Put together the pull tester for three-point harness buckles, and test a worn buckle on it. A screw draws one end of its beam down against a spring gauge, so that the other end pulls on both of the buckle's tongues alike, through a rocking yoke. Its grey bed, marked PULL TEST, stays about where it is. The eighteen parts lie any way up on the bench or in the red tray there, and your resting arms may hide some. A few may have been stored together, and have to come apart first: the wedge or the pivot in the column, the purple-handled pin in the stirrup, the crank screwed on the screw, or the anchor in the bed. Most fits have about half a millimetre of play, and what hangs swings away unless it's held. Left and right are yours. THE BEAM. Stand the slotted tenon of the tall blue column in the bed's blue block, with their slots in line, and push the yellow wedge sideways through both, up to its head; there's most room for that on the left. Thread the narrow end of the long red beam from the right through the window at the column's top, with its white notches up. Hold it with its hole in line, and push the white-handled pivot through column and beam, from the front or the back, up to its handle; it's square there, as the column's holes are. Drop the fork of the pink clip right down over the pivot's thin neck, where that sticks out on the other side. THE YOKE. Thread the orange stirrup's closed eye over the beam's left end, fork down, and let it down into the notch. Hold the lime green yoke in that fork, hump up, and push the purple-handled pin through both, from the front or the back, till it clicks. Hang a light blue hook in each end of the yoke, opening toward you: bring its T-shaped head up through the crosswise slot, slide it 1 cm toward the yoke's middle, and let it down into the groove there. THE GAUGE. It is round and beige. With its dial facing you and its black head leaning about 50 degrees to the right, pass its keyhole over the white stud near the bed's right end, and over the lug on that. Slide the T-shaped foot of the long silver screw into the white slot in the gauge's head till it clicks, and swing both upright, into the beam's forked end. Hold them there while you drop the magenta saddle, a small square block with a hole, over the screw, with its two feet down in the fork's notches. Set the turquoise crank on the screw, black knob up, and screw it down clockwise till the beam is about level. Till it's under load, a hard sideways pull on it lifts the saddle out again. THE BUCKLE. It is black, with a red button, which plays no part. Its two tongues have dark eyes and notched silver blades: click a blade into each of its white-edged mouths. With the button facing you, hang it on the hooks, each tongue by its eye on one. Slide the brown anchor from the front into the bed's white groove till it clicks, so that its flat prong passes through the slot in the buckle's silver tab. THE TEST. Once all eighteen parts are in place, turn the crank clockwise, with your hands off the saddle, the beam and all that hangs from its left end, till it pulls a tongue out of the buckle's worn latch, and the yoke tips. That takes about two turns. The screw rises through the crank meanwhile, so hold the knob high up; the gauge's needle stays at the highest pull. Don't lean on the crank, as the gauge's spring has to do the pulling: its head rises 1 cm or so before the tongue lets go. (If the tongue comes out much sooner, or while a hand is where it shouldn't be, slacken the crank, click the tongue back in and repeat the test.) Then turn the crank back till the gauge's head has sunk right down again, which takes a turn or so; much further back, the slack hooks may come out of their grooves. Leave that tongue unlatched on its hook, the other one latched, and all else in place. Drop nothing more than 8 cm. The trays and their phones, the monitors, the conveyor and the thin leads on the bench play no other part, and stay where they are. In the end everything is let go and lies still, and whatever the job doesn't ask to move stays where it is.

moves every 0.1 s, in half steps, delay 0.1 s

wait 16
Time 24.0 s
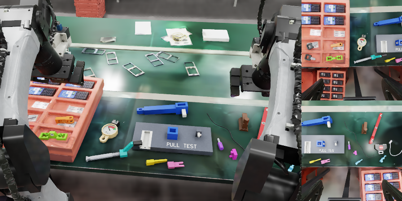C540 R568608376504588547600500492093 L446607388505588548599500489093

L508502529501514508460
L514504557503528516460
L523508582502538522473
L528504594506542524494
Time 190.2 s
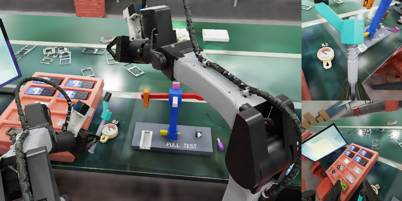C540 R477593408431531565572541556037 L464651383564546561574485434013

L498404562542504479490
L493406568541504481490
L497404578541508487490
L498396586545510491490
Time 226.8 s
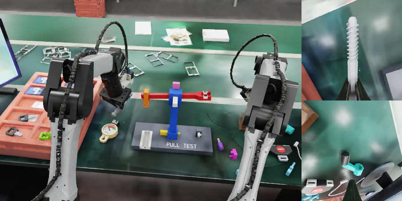C540 R616669421543590507564464568000 L475671433511597522590500456013

R488502523510450497500 L502510504
R485500517508448497500 L500510504
R487494519510446497500 L500510504
R489496521512446497500 L500512502500498500490
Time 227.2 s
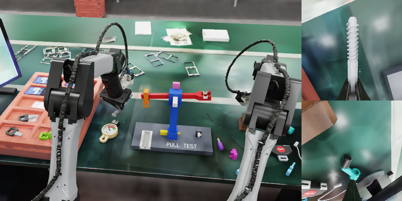C540 R613669421541589517548463579000 L475672434511597522590500456013

R487500517510446499500 L500512502
R485502517510446499500 L500514502
R483502517510444499500 L500514502
R481502515510444499500 L500514502
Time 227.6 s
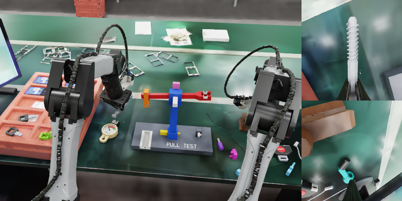C540 R612669421536589529527460588000 L475674434511597522590500456013

R481500515510444499500 L500514502
R487502507508456499500 L500512502
R492504497506466500500 L500512502
R494510500506478500500 L500512504
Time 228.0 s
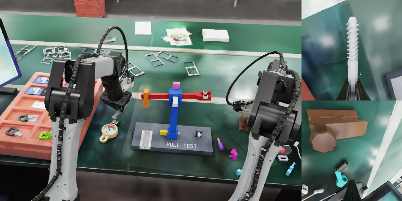C540 R610668421530588538507458591000 L475676434511597522590500456013

R496516506508486501500 L500514502
R494526502506490500500 L500514502500496500490
R492532495502492502500 L500514502
R490532473494496504500 L500514502
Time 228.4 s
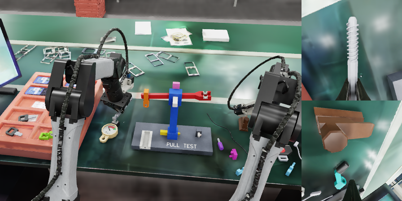C540 R610671420529587539503458591000 L475677434511597522590500456013

R491526459488498505500 L498514500
R491520451480498505500 L498510498
R494516447474498504500 L500506500
R494520447470500504500
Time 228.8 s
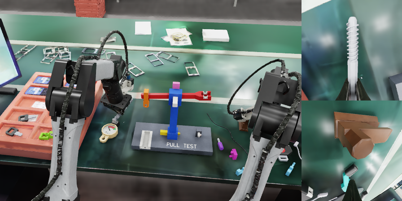C540 R609673415527590534503464593000 L475679433510597522590500457013

R497516452468500502500
R499520454466500502500
R497530454464500504500
R493548453460500505500
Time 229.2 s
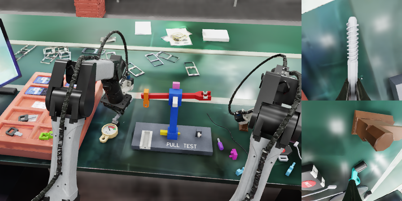C540 R610671411528593522503476597000 L475678434510597522591500458013

R491562453455500507500
R492566465462500505500
R494562478470498504500
R491554487478498504500
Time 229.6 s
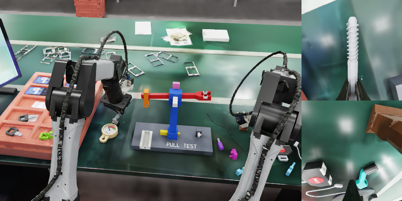C540 R611675408527596510505488599000 L475678434510597522591500458013

R490548493484496505500
R489548491486496505500
R487550487486496505500
R487548487486496505500
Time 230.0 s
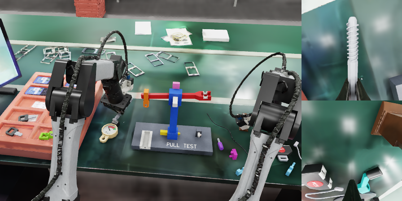C540 R611677408527596508505490599000 L475679434510597522591500458013

R487548485486498505500
R485548485486498505500
R487546485488498505500
R485544485488498505500
